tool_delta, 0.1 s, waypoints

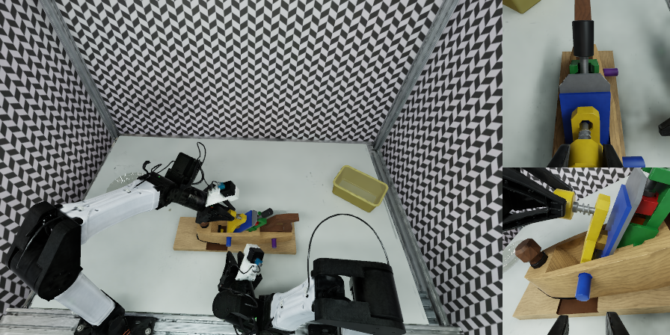R -40 729 292, -24 24 94, 88 47 10, 29. L -55 671 396, 79 61 -2, -3 2 -100, 25. Camera 817, 1 76 65, 100 -1 0

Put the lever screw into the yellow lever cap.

R500501500501500501501 L504502504503491515490
